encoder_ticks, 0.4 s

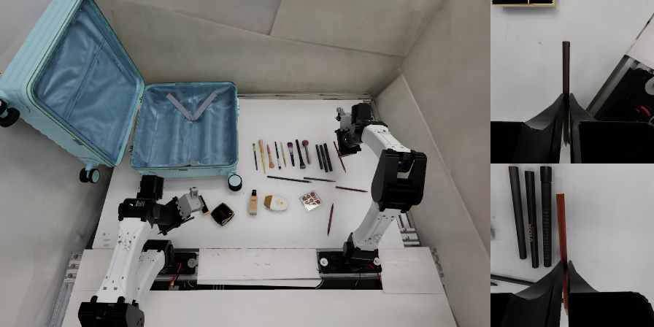R joints -6 107 76 -36 -6 -11, 401 -337 71, 40 6 -92, 13 -99 -1, 6. L joints -2 41 34 -68 22 60, 115 268 93, 22 -38 -90, -90 -44 -3, 6. Camera -168 40 965, 51 0 -86, -1 -100 0
1982,3264,2914,1638,1982,1918,6,2025,2520,2437,1272,2303,2727,6

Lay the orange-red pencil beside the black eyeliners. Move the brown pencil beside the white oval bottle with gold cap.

1993,3355,2950,1717,2014,1981,0,1643,2604,2425,1465,2189,2361,0
